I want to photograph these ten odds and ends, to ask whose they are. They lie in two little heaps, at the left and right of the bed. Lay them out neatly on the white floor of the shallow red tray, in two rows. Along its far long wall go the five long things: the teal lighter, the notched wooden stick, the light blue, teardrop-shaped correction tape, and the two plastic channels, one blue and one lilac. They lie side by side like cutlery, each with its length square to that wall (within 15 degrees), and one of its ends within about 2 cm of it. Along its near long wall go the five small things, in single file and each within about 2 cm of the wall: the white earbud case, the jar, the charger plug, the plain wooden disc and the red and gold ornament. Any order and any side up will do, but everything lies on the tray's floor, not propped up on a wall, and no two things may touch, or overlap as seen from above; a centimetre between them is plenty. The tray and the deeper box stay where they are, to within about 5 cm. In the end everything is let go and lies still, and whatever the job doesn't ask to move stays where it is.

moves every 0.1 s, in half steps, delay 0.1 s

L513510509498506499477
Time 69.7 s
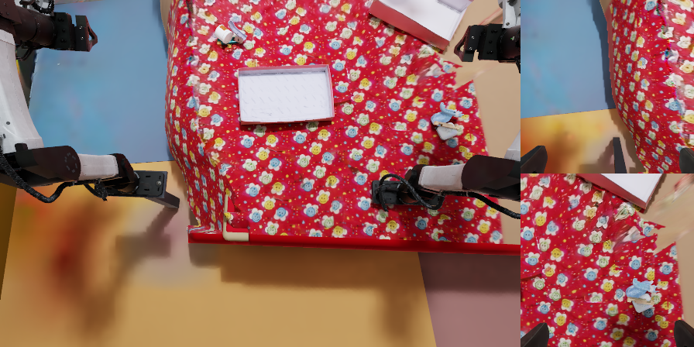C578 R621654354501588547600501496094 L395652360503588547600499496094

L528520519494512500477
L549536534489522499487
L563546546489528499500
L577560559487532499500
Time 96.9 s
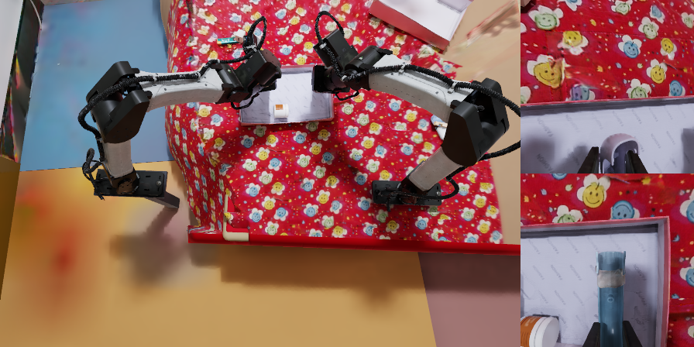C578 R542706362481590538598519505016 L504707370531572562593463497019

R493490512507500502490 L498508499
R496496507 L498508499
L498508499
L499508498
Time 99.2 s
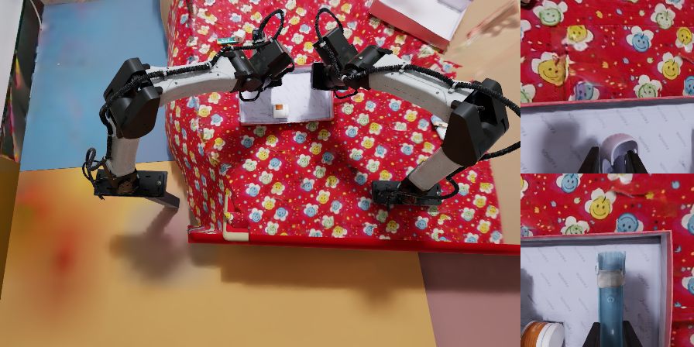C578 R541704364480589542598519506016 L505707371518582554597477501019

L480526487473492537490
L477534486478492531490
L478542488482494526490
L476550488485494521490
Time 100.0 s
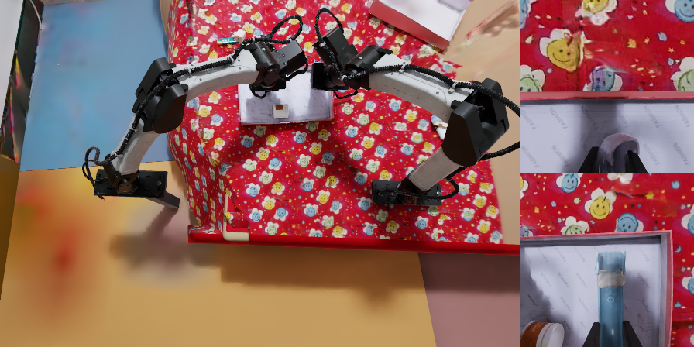C578 R541704364480589542598519506016 L504716370499590543600499506019

L501526502495496505490
L499522502497496503490
L499520502497496503490
L498514501
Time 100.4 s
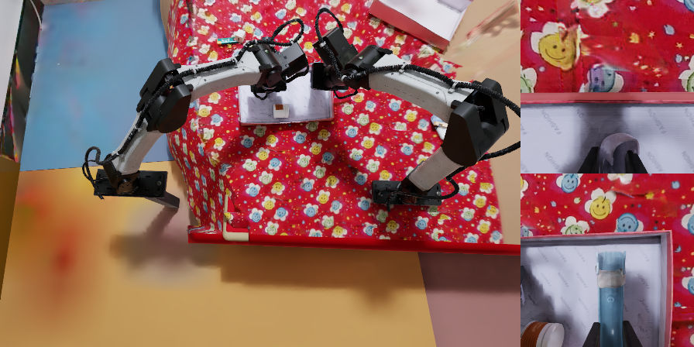C578 R541704364480589542598519506016 L504719370497591542600500506019

L498514501
L498514501
L499514502
L499514502
L499510502
hold
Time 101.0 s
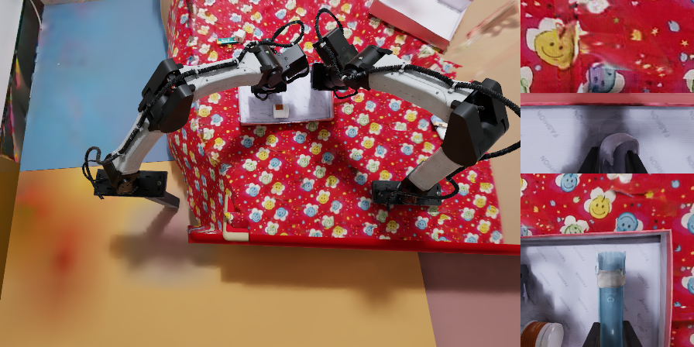C578 R541704363480589542598519506016 L504721370496591541600501507019

hold
hold
hold
hold
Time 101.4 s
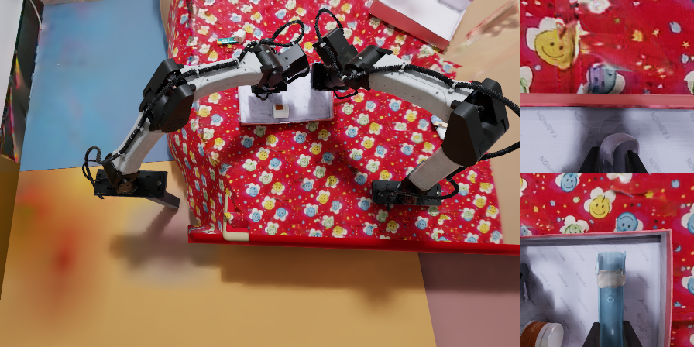C578 R541704363480589542598519506016 L504721371496591541600501508019

hold
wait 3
L500500500500500500514
L500500500500500500514
L500500500500500500513
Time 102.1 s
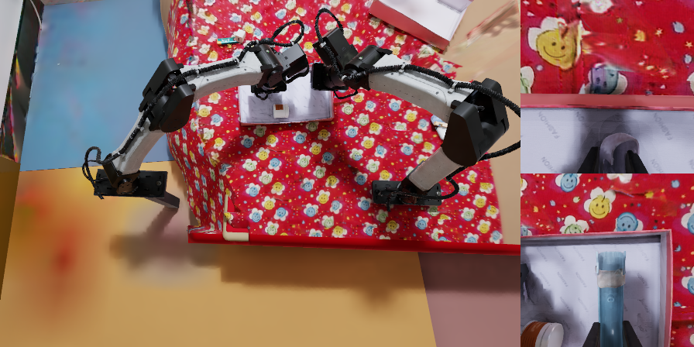C578 R541704363480589542598519506016 L504721371496591541600501508025

R500498500
hold
hold
L499488498
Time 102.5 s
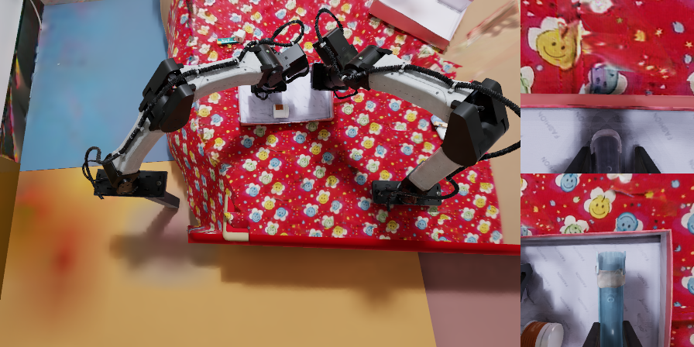C578 R541704363480589542598519506016 L504721371496591541600501508032

R500500500 L501478498501500498500
L501460496505502495500
L502442491505502490500
L500410492508506485500
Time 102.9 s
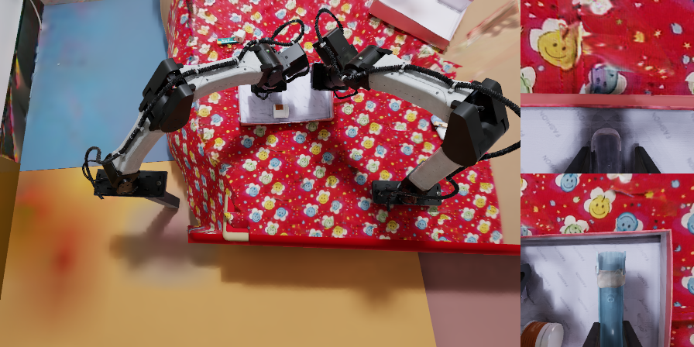C578 R541704363480589542598519506016 L504720371496591541600501508032

L498378492511510480500
L482360530515522479519
L464360571516534483519
R485502500496498495490 L442404610515548496510
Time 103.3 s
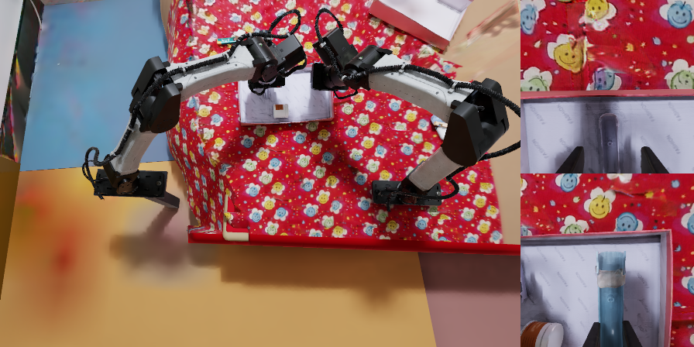C578 R541704363480589542598519506016 L502709372502591542600496503045

R470506498495496491490 L437448635516558504500
R448508498494494479490 L445482626515564508500
R434502502494496473490 L461494611515566510500
R431500505498498465490 L480508591515560508500
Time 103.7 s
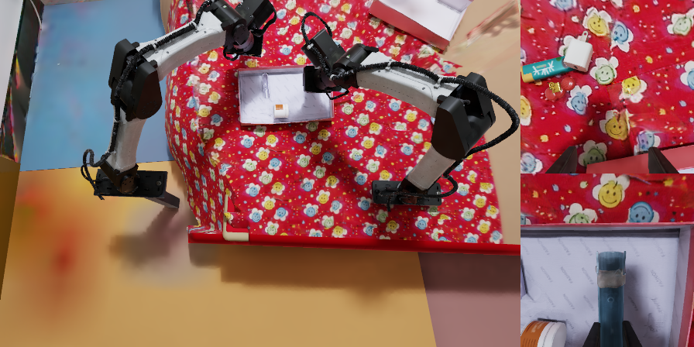C578 R535707362484592537599514509016 L488703393508590544599498486050

R440504502499500461490 L490524582513552509500
R458506499501500468490 L503534568510538505500
R472506498502500477490 L507532562509526502500
R487502499502500485490 L510518551510516497500
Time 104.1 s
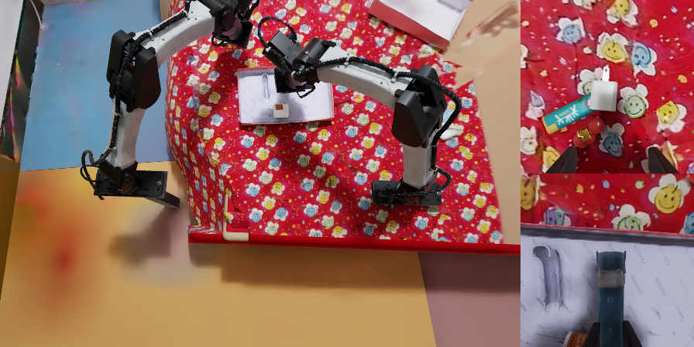C578 R520709363494593535599501514016 L482710404510590542594505468050

R485496506505502490490 L511506547511510495500
R492492509507502494490 L516494533510508493500
R498492509505502496490 L522486525510508493500
R507492509505504496490 L522484519510508491500
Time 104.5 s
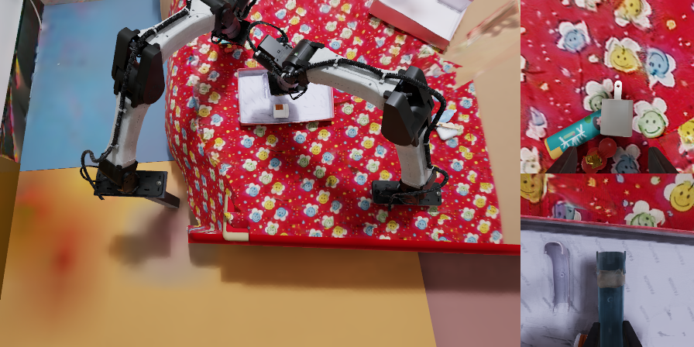C578 R517711362496594535599498516016 L480714408509591541594506465050

R507490510505504496490 L521484517510508491500
R507492510505504496490 L519486515509506493500
R507490510505504496490 L519486515509506493500
R507492509503504497490 L516488514509504493500
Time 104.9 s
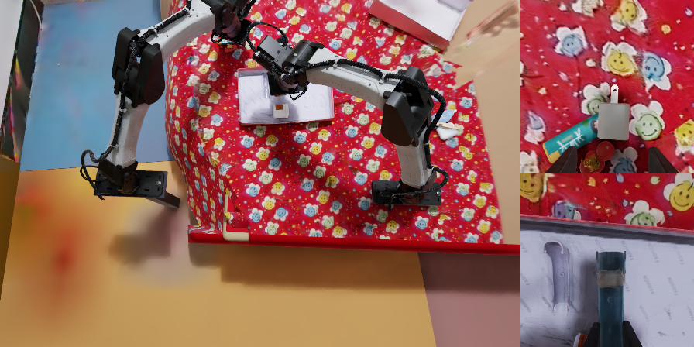C578 R517710362497594535599497516016 L481713409511590542593505464050

R504494507 L513488511507504496500
R503498503 L509492508505502496500
R503502503 L503496503
R502504501
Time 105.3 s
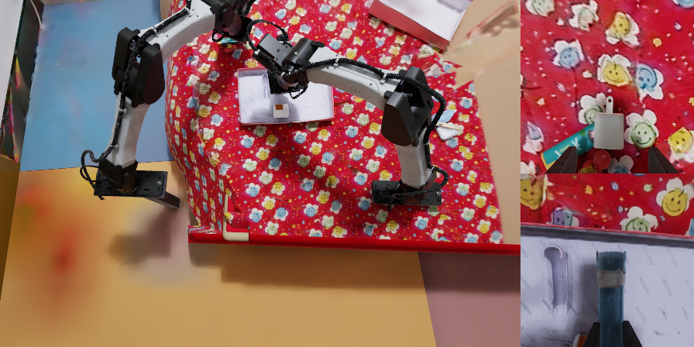C578 R517709363498593537599496515016 L483712410514588545593504463050

hold
hold
L499500496
L499500496
L499500496
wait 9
R499512502499500498490 L496512501499500502500
R497526505497502497490 L495522504497498503500
R498538507496502495490 L495532505495498504500
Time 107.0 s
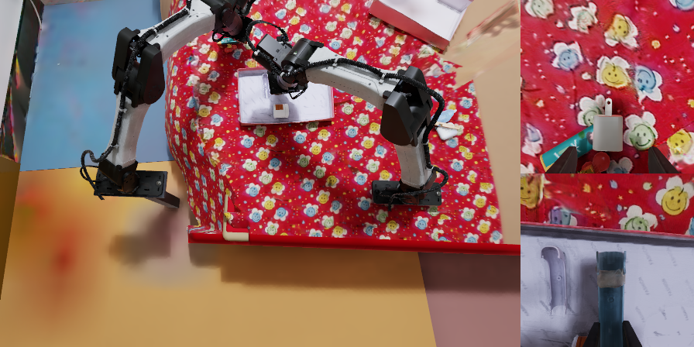C578 R517710363499593536599496514016 L483712411514588545593504463050

R500544506496502493490 L496540507495498504500
R500540506496502493490 L496546507493498504500
R498530509 L496546509493498504500
R501524510497502497490 L497538511495498504500
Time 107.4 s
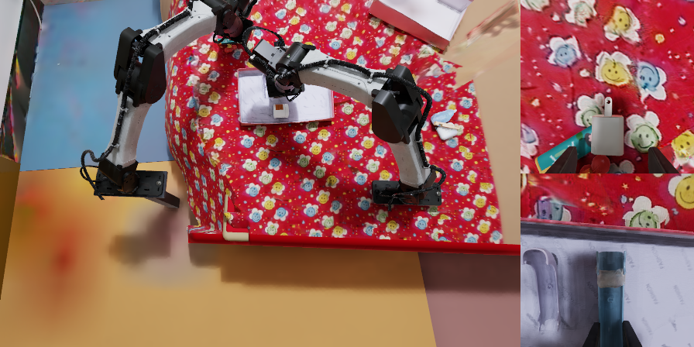C578 R517716363502594534599492514016 L483716410513589543593505463050

R503522510 L498528513
R503520510 L499516513
R505518509497504497490 L499512513
R505514509 L499510513
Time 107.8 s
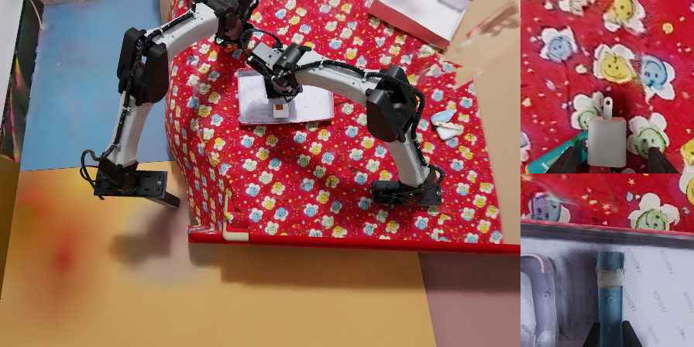C578 R516719364504594533599491515016 L483719410512590542593505463050

R507510509 L499512513
R512508505 L499512513
R512506505 L499512511
R511506503 L496512507
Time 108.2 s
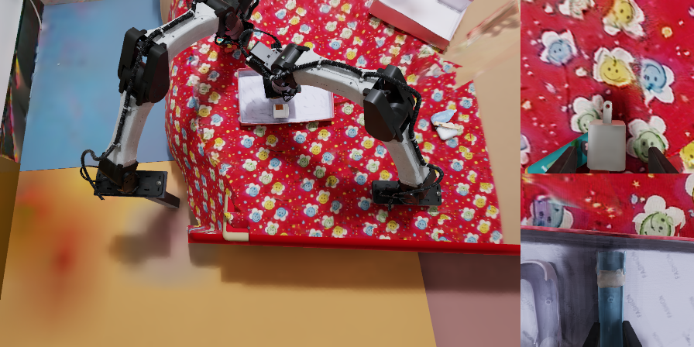C578 R516720364504594533599491514016 L483719411512590542593505463050

R511506503 L497508503
R511506503
R509506502
R506506498
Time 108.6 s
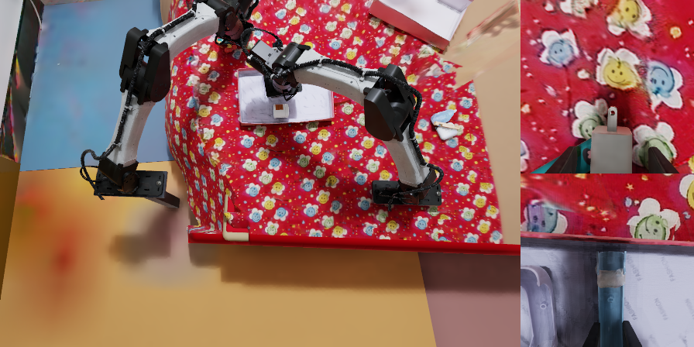C578 R517720365504594533599491513016 L483720412511590542593505463050

R503504495
R501502496
R501502496
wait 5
R499502498500498500514 L500500500500500500460
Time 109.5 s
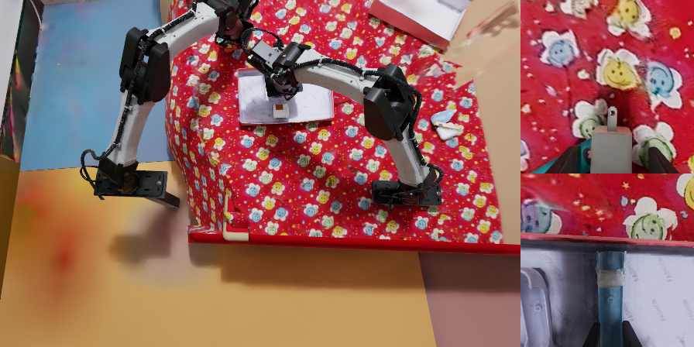C578 R517720365505595532599490513016 L482720412511590542593505463050

R499502498500498500512 L500500500500500500460
R499502498500498500510 L500498500500500500467
L500498500500500500476
L500498500500500500476
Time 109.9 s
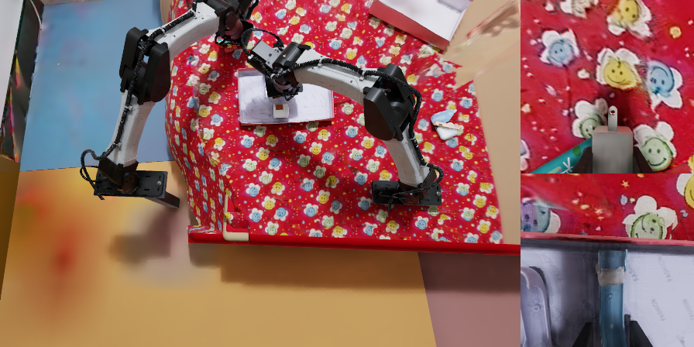C578 R517721365505595532599490513027 L482720412511590542593505463025

L500498500500500500476
R496484501503498503500 L502488499502500499490
R494472502506498507500 L501476502503500497490
R492450502507498510500 L501458502507500496490
R488424503513498515500 L501438502509500493490
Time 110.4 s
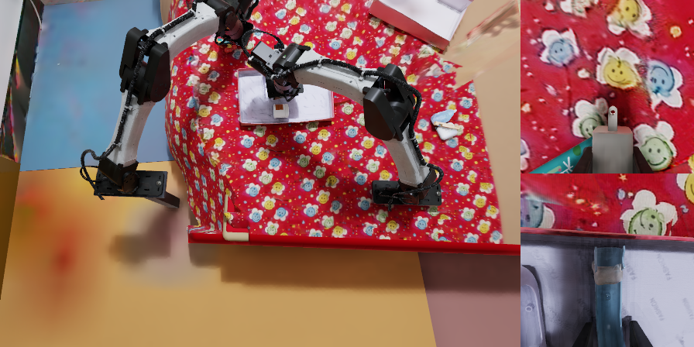C578 R518722364507595531599489513027 L482720412511590541593505463025

R502390501515502523500 L503408497514498490490
R522364498518504526500 L503376495519496486490
R569380487511514524510 L512352461519486480490
R605410480506522521510 L519340430521476477490
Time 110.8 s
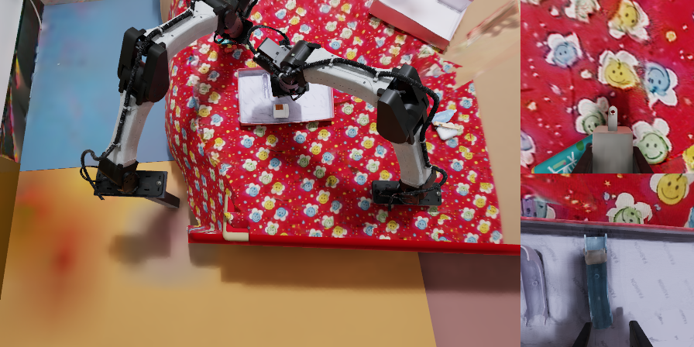C578 R522712362503594534599493512029 L482716411512589543593504464025

R639450477497534518506 L534376386515466479490
R646472481495542520500 L543418361509460481490
R638478479499546525500 L540460349505454482490
R631478479502550530500 L530480356505446482490
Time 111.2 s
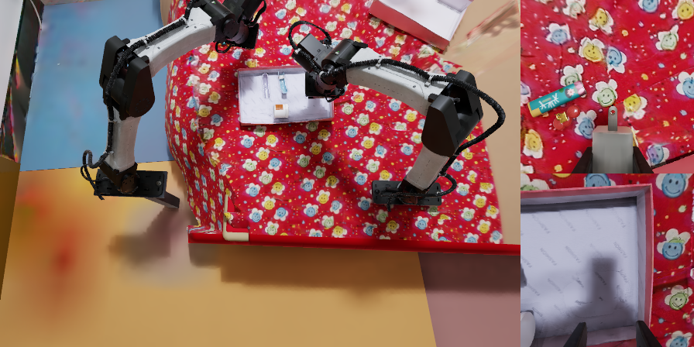C578 R547707356507596529600494496037 L490701393515587548597497475025

R627476480508556535500 L520478367510444478490
R628478482510562537500 L519466376516446477490
R629480484515566539500 L516464387518454476490
R627482485520570540500 L517466399519460478490
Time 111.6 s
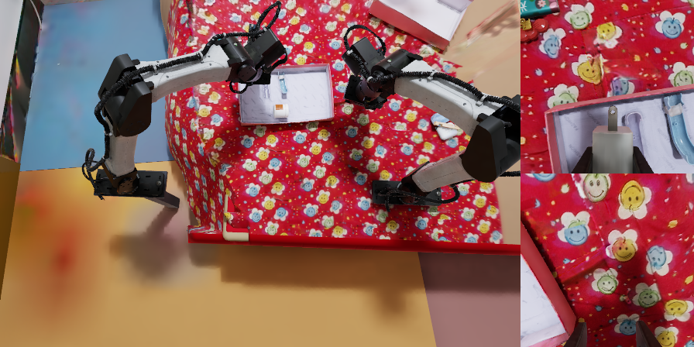C578 R573708349506596526594503466037 L497705368510587548599493493025

R621484486526574538500 L508480419516468483490
R614484490529574535500 L504492432515476487490
R607486494532574532500 L496500449513484494490
R607486496533574528500 L495502460512490499490
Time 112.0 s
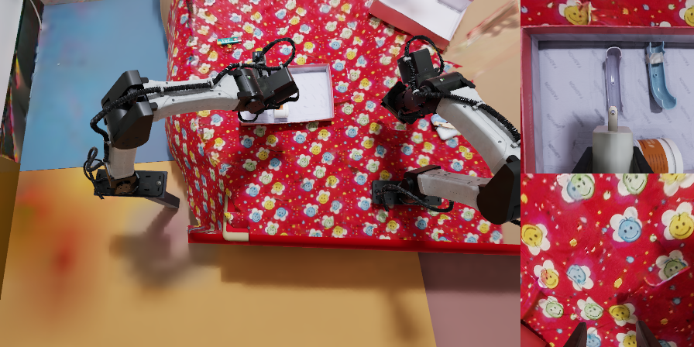C578 R597708343505595531571518432037 L502708352509585551599488503025

R605486497532574524500 L497498474511496501490
R606484499533574520500 L493504481509498504490
R606486501528572517500 L488504493509498504490
R610490500525572514500 L483504499509496504490
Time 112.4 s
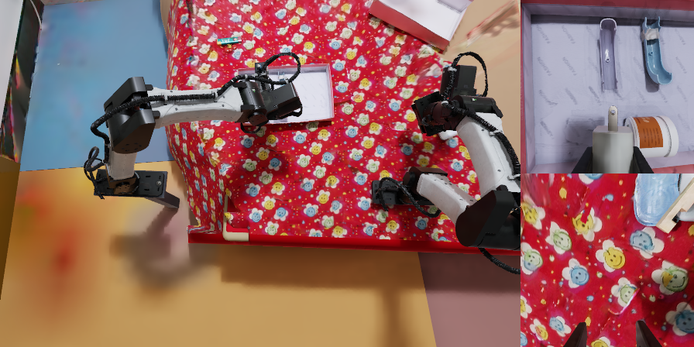C578 R616710337511593536534530411037 L503709347509585552599487503025

R601496502516564512500 L484500502509496504490
R592502503510556512500 L487496504509496504490
R575508508503542512500 L487496506509496504490
R566506514501534510500 L487496506509496504490
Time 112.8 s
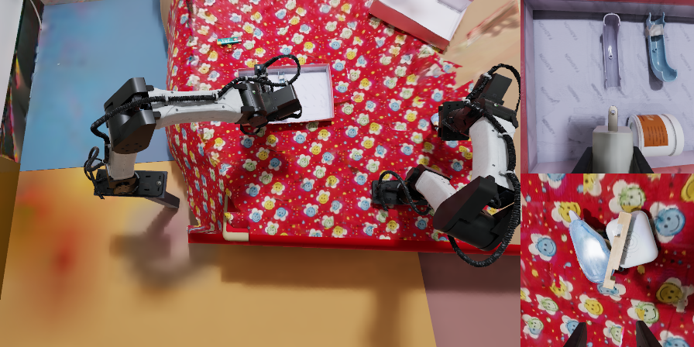C578 R632713333519594530498531405037 L503709346509585552599488503025

R555494524504524505500 L488496503507498502490
R551480533511518501500 L492496502
R540474537515512496500 L498494501
R528474534515506496500 L502490501
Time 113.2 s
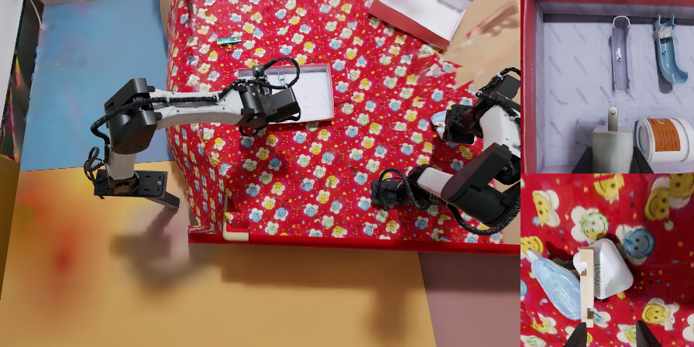C578 R638718330515597519484521404037 L501710347506584554599491504025

R520470534517504495500 L504490501
R520470532517502495500 L502490499
R520470532517502495500 L502490499
R520470532517502493500 L500492500
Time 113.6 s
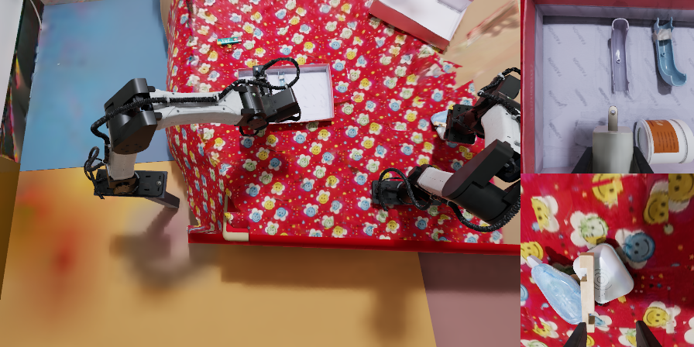C578 R639718331515597519482522404037 L501710347506583555599490504025

R517474530515502494500 L500492500
R510482520509502495500 L500492500
R505490511506502498500 L502492499
R501494504 L502494499
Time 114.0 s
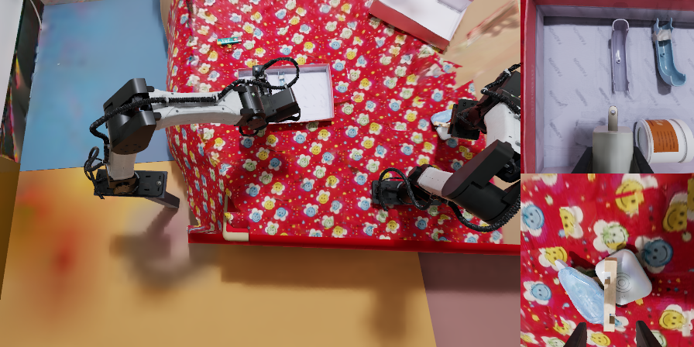C578 R641715334518595524482527405037 L501710347506583555599490504025

hold
hold
hold
R494508502497502503500 L503514497499502504490
R488518503492504509500 L504528493498504509490
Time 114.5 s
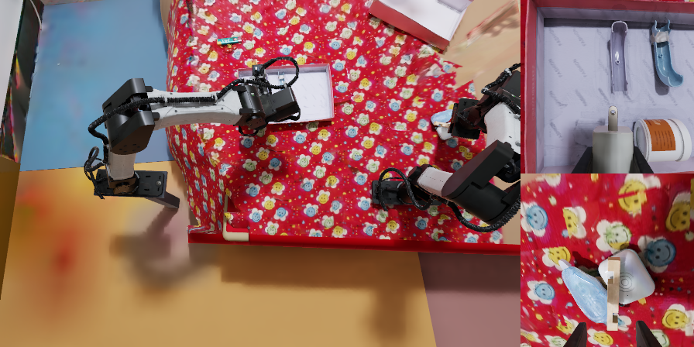C578 R641714334518595525481528406037 L501709347507583555599489504025

R485528504489504512500 L504538491497504511490
R482536503485502513500 L504548491498504513490
R484530502486500510500 L502550493498502513490
R488526501488498510500 L500558494496502516490
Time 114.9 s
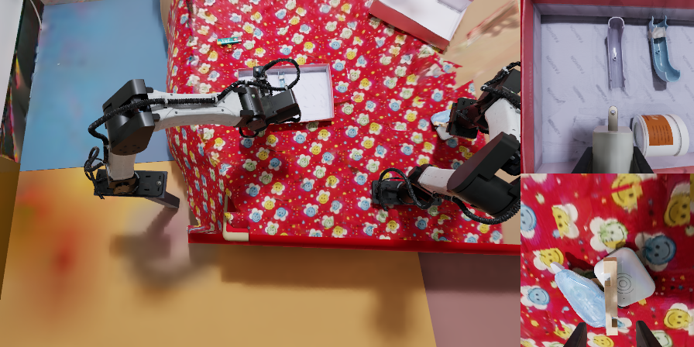C578 R640717335515597521477524406037 L502709346507583555599489503025

R490524503490498507500 L499560496496502516490
R490524501490496507500 L499558496496502516490
R489526499488496508500 L501556496496502514490
R489524499488496508500 L501554496496502514490
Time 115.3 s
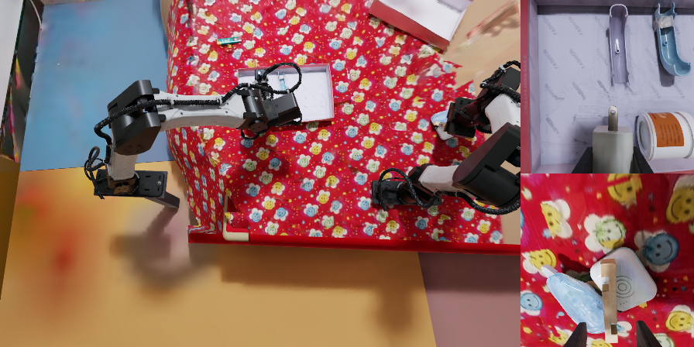C578 R640719336512598518476520405037 L502713345505584554600492502025

R489522499490496507500 L501552496498502513490
R489522497490496507500 L501550496498502513490
R489522497490496507500 L503550495498502513490
R489518497491496505500 L501546498497502511490
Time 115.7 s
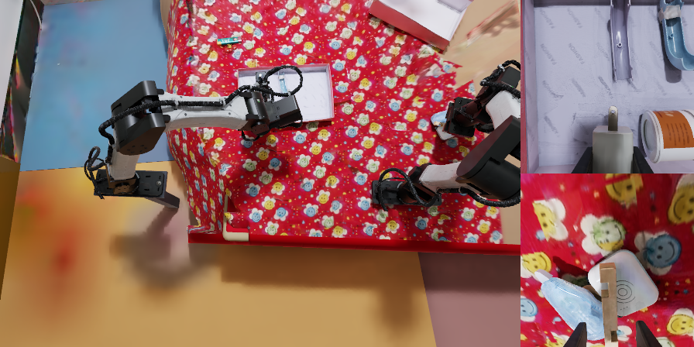C578 R640721336510598515476517404037 L502715345504584554600494502025

R489516497491496505500 L502542499497502511490
R488514495493496504500 L502536499498502509490
R488514495493496504500 L502536499498502509490
R488514495493496504500 L502536499498502509490
R488514495493496504500 L500536500498502509490
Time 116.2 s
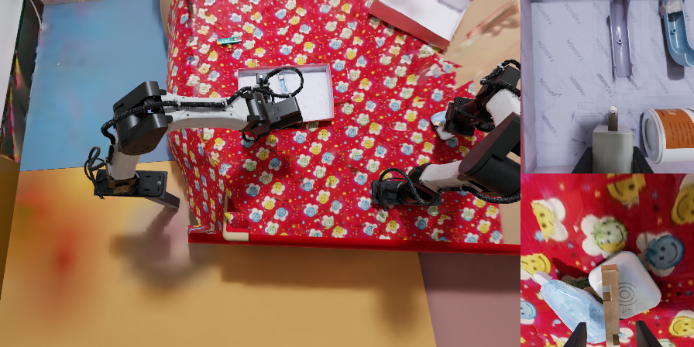C578 R640722336510599514476516404037 L502716344503584554600495502025

R490512495493498504500 L500532500498502509490
R492508494 L502518499500502506490
R495504495 L504504501
R497502497
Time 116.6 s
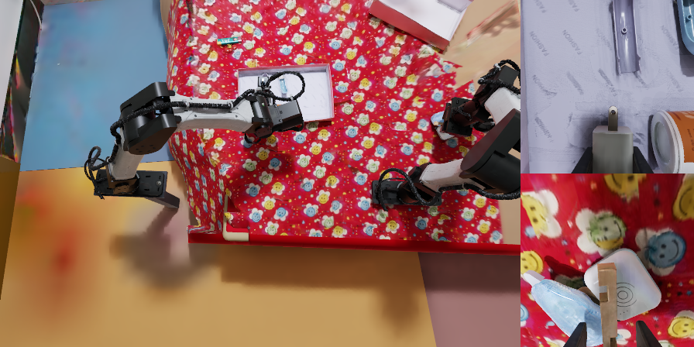C578 R639723336508599512477514404037 L502720344500585553600499502025

hold
R499502496
hold
hold
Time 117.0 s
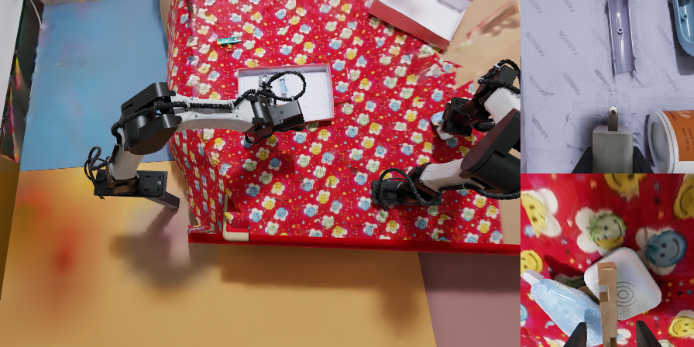C578 R639723336508599512477514404037 L502720344501585553600499501025

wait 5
R499500498500500500463 L498500501500498500514
R499500496500500500463 L498500501500498500512
R499500496500500500484 L498500501500498500510
R499500498500500500492
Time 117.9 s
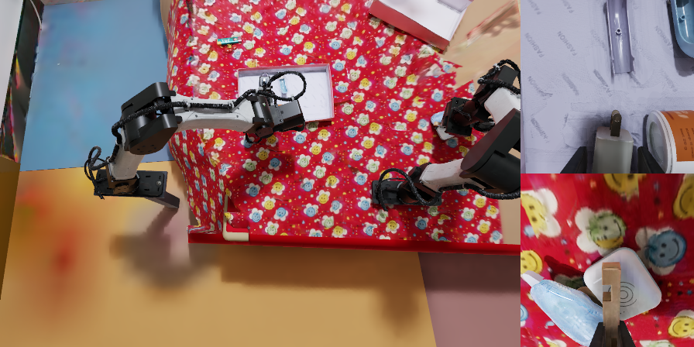C578 R639723336508599512477514404009 L502720344501585553600499501036

R499500496500500500492
R499500496500500500492
R499488498505500496492 L498490501499500498500
R499476498510500493492 L498478501501500496500
R499456498520500488492 L498458501502500491500
R499444496527500484492 L498440501502498487500
